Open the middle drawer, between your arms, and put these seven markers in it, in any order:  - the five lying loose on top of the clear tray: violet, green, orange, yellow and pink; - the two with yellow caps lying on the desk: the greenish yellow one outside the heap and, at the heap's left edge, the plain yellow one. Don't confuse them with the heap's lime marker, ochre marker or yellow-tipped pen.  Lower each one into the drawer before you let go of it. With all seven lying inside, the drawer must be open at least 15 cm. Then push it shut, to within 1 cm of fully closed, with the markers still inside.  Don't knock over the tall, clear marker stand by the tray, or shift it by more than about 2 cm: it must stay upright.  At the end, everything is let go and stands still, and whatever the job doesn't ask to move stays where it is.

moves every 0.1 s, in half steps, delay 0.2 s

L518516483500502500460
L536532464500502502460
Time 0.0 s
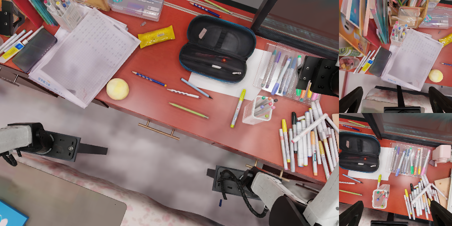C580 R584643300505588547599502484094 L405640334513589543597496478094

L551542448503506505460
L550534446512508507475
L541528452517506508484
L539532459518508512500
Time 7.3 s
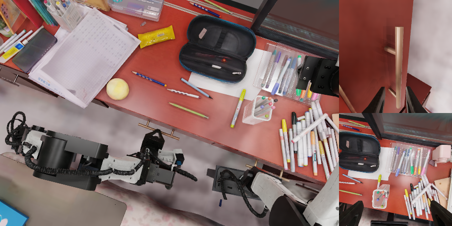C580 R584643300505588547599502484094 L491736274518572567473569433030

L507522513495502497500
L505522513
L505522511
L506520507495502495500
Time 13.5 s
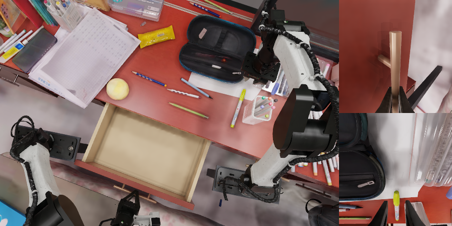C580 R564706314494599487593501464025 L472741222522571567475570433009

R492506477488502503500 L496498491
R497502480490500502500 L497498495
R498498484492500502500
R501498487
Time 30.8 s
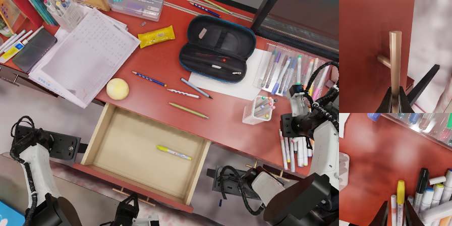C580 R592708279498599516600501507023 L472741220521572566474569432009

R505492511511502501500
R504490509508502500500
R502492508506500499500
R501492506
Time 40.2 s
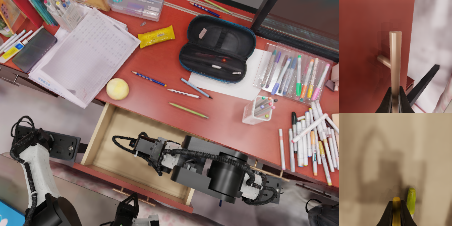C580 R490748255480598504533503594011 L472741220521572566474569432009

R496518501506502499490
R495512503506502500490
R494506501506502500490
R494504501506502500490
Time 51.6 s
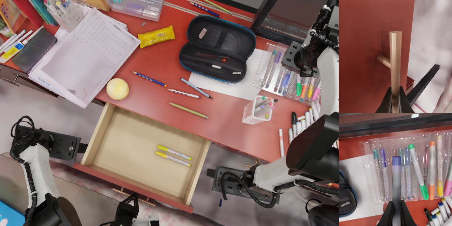C580 R593689321509598519591499458011 L472741220521572566474569432009

R429382448505456503490
R420404446507458502490
R419430442505458505490
R410440439503456505490
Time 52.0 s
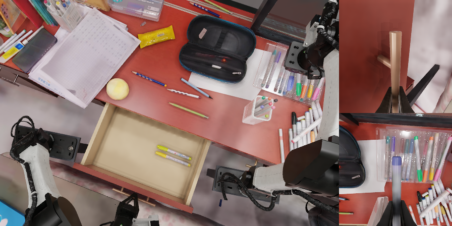C580 R585675314507598518597498477011 L472741220521572566474569432009

R402452430505454505490
R402466426503454505490
R404474425503456505490
R407480429503456505490
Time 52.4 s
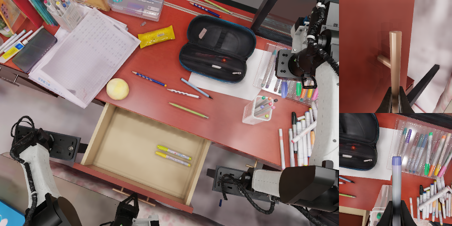C580 R574671308503598519600498494011 L472741220521572566474569432009

R409484428506456507490
R411488428506458507490
R414490429506458507490
R414494431506458507490
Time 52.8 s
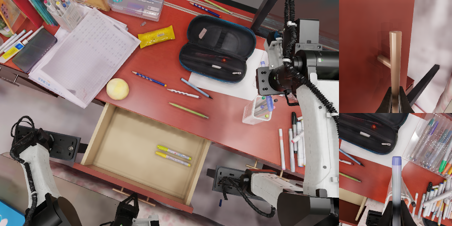C580 R561672299499598518599498515011 L472741220521572566474569432009

R416496431506458507490
R419500432506458507490
R421502434506460509490
R424504437508462508490
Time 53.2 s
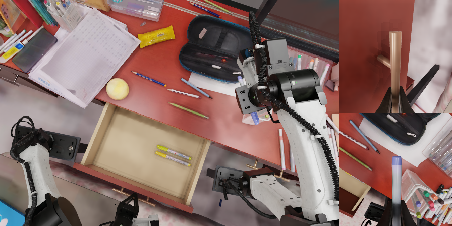C580 R549675289496599516593498536011 L472741220521572566474569432009

R425508441509464510490
R425510443509466510490
R427512449511468512490
R425514451512468513490
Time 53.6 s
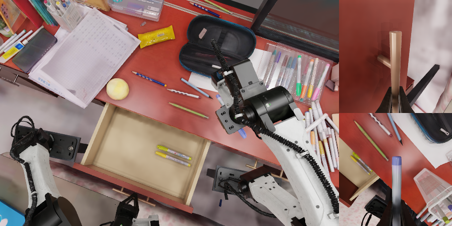C580 R538679278493599512583499555011 L472741220521572566474569432009

R426516453512468513490
R429516456512468513490
R427520457510468514490
R427522457510468516490
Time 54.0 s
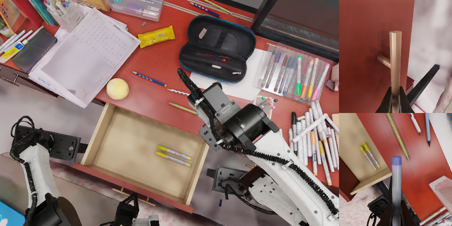C580 R528685269491599509570500571011 L472741220521572566474569432009

R429524458510468516490
R429528458508470514490
R428532461508470514490
R425536459508470514490
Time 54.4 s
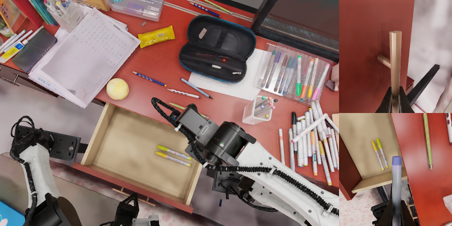C580 R519692260488599508555500583011 L472741220521572566474569432009

R425538459506474515490
R424538460506478515490
R424538462506482517490
R431546466506488517490
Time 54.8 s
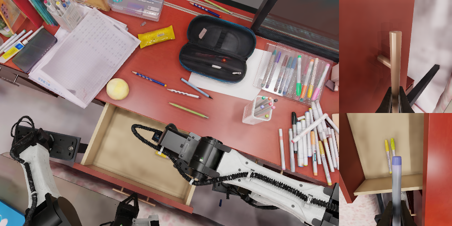C580 R511700252488599505541500591011 L472741220521572566474569432009

R437552471506492517490
R440558476506494517490
R448564484506498517490
R457566493505500519490
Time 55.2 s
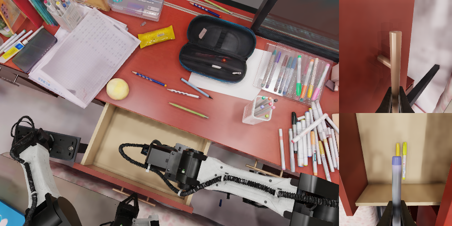C580 R505712246488599504534500594011 L472741220521572566474569432009

R463568499505500519490
R461568502505500519490
R457568503505500521490
R457568503505498521490
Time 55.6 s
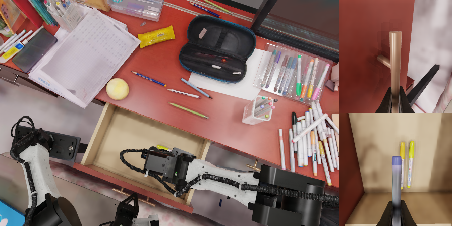C580 R505726245490599504534500594011 L472741220521572566474569432009

R457564503506498523490
R455554503506498523490
R453542504506498523490
R452530504505498521490
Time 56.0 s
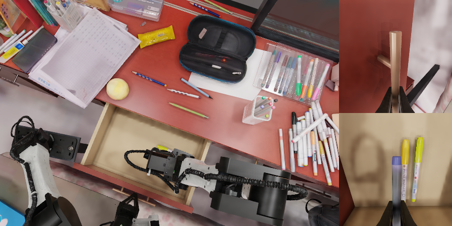C580 R505741245490599504535500594011 L472741220521572566474569432009

R455520503505498519490
R461510502504498517490
R467506500504498517490
R471504499504498515490
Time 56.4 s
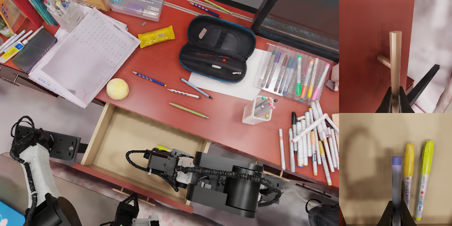C580 R503747245486599505535500594011 L472741220521572566474569432009

R475506498503498512490
R477506498503498512490
R475504498503498512490
R475504498503498512490
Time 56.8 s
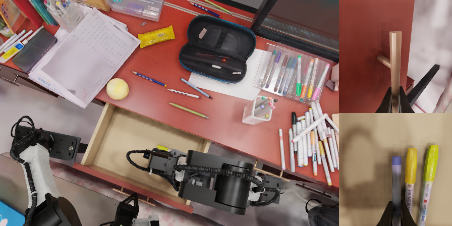C580 R503750246485599505535500594011 L472741220521572566474569432009

R477498498502498510490
R483496496502498508490
R486494495501498506490
R488494495
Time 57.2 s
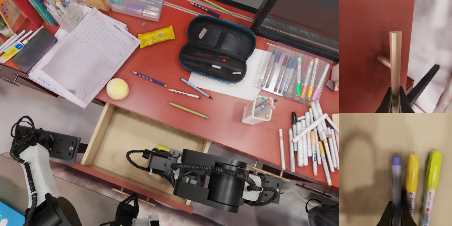C580 R501752246482598506535500594011 L472741220521572566474569432009

R490494494
R490494494
R490494494
R491494496
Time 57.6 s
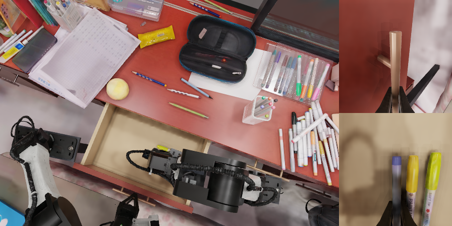C580 R501752246482598506535500594011 L472741220521572566474569432009

R492494500
R492494502
R492494502
R492494502
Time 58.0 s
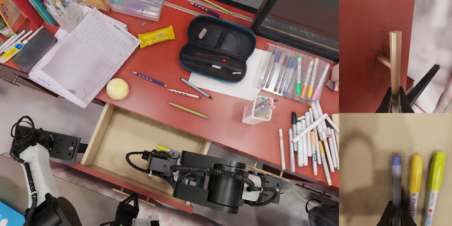C580 R500752245481598506534500594011 L472741220521572566474569432009

R494494501
R494496501
R494496501
R494496501
R496496501
R496496501
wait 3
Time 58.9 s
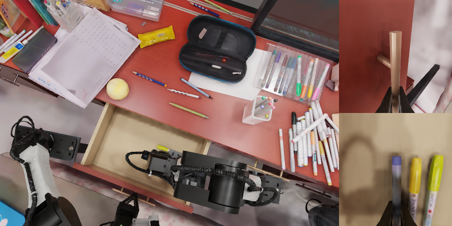C580 R500751246480598507534500594011 L472741220521572566474569432009

hold
R500500500500500500514
R500498500500500500511
R500478500500500500509
R500460500
R504414499
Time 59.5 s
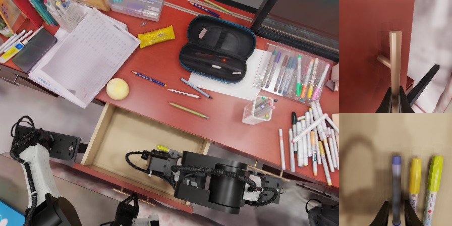C580 R499750246479598507534501594022 L472741220521572566474569432009

R517386496498500492500
R531366498497500486500
R539364500497500480500
R555370515496500476500
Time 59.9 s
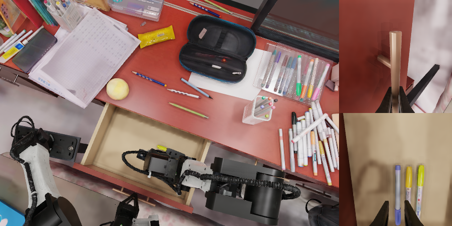C580 R495732247470595509534502594022 L472741220521572566474569432009

R573376527494500475500
R595390550493506473500
R602396558492510475500
R605414564490516478500
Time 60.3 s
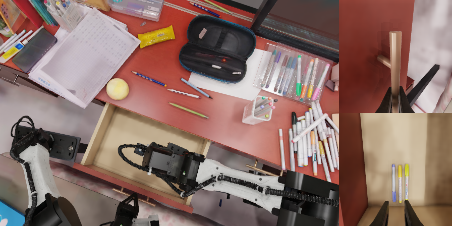C580 R498709253470595512538500592022 L472741220521572566474569432009

R603426564489520480500
R593444555487520483500
R580454546486518487500
R568458540487518491500
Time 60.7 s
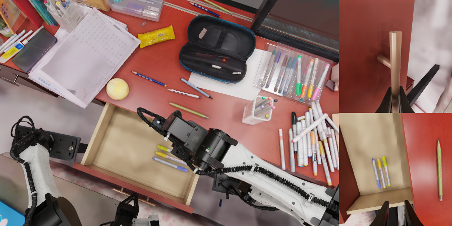C580 R512696268478596516554498584022 L472741220521572566474569432009

R564460541490520494500
R560458542491520498500
R560460542491520498500
R561462544491522498500
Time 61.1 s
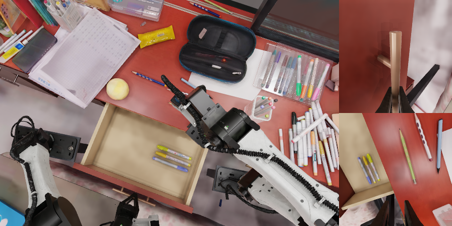C580 R523690278483597518566498575022 L472741220521572566474569432009

R561466544491522498500
R560472542489522499500
R564480541487522499500
R564482541488522501500
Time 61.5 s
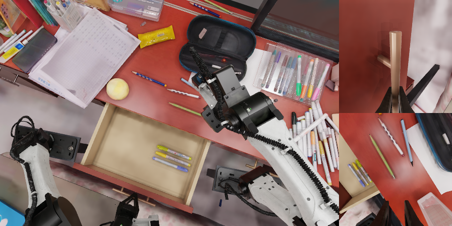C580 R534684288486597522578497562022 L472741220521572566474569432009

R564482541488522501500
R566484541488522501500
R566488541490522502500
R568492538490522502500
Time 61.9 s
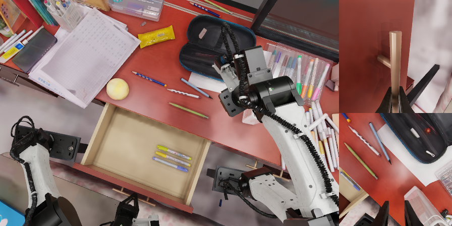C580 R545681297491597523588497548022 L472741220521572566474569432009

R569496536490522502500
R569498536491522504500
R571500535491524504500
R573504535491524506500
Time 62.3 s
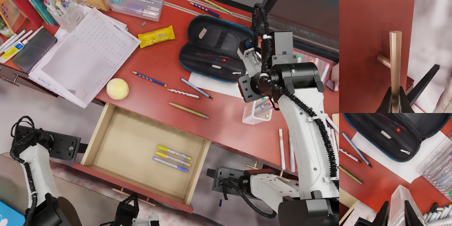C580 R558680304495597524594497533022 L472741220521572566474569432009

R575508534493524506500
R575510534493524506500
R575514534495524505500
R577516536497524505500
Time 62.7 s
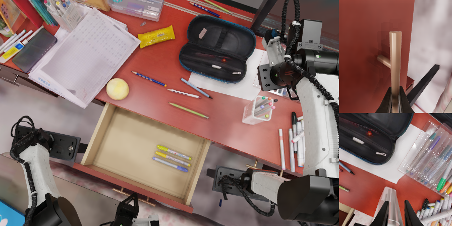C580 R572681309498598522599498517022 L472741220521572566474569432009

R579520533497526505500
R582524537499524504500
R583526541503522503500
R585528540503520503500
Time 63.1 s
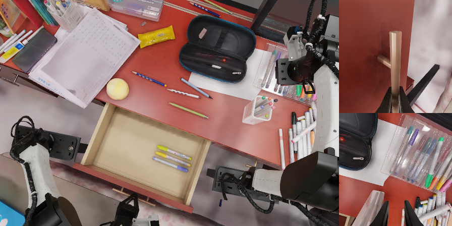C580 R584684312501598519600499502022 L472741220521572566474569432009

R584534536503516503500
R581538535503512503500
R574540531503506503500
R557532529
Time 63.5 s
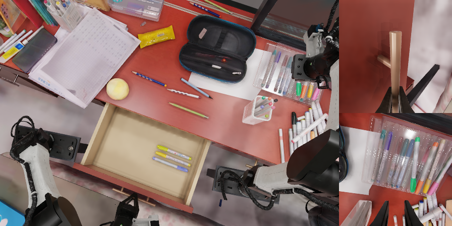C580 R598689315503598519599499490022 L472741220521572566474569432009

R538534527505498503500
R523536525505496503500
R516540523505496503500
R512546515501496506500
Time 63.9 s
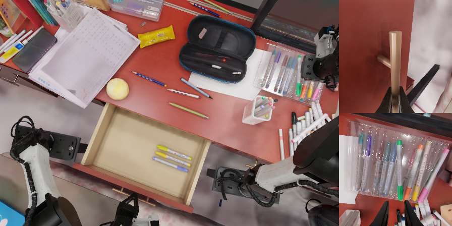C580 R605693317504598520599498487022 L472741220521572566474569432009

R508550506498496507500
R507548504498496507500
R505546503498496507500
R505544503498498507500
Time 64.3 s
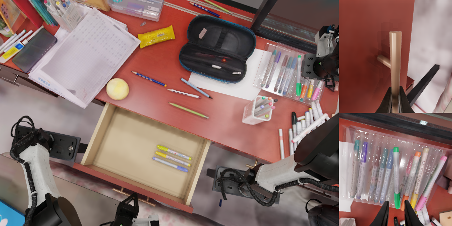C580 R606697318505598522599498488022 L472741220521572566474569432009

R505546503498498507500
R505542503496498507500
R504536501496498507500
R502530501496496507500
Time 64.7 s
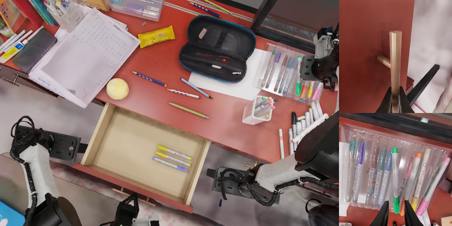C580 R607699319505597522599498487022 L472741220521572566474569432009

R502526501498496507500
R500526502498496507500
R500526500498498507500
R500522498496498507500
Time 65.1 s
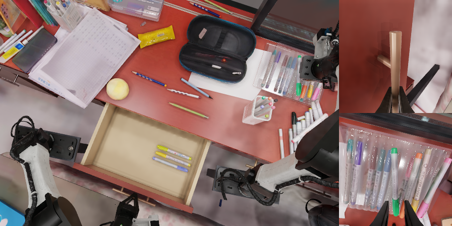C580 R607700319505597522599498488022 L472741220521572566474569432009

R498514499
R498506500
hold
hold
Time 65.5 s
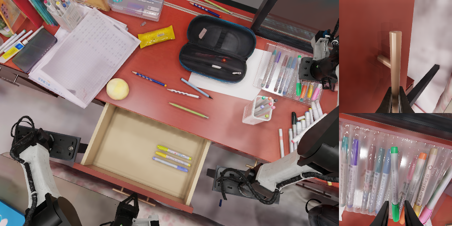C580 R607704319502598520599501489022 L472741220521572566474569432009

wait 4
R502496501
R502496501
R502496501
R502496501
hold
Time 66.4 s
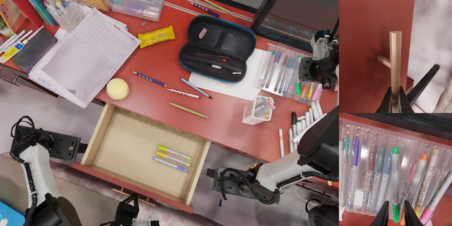C580 R607704319501598520599501489022 L472741220521572566474569432009

hold
hold
hold
hold
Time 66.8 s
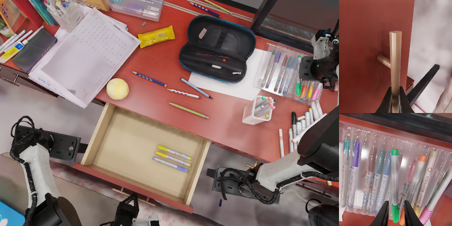C580 R607703319502598521599501489022 L472741220521572566474569432009

R497514497
R495524497
R495526497500498500500
R495532495
R495534497
R496536499
R496532499
R496530499
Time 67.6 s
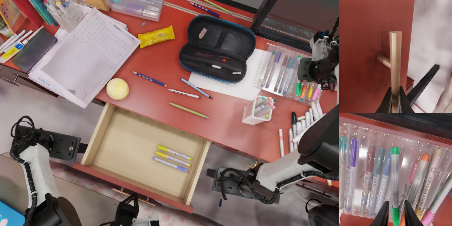C580 R607706319501598520599501489022 L472741220521572566474569432009

R496530499
R496530499
R495526497
R496522499
